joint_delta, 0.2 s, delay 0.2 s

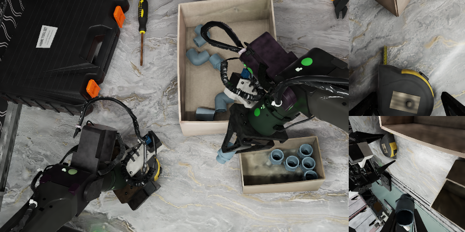R joints 40 102 81 -59 -39 29, 210 7 154, -30 57 -76, 13 -77 -63, 23. L joints -15 62 20 -26 17 32, 187 206 25, 28 -36 -89, -76 -64 2, 94. Camera -1 -5 868, 35 16 -92, 6 -99 -15

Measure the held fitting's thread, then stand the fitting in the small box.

R500500500500500500490 L490517499530484480501
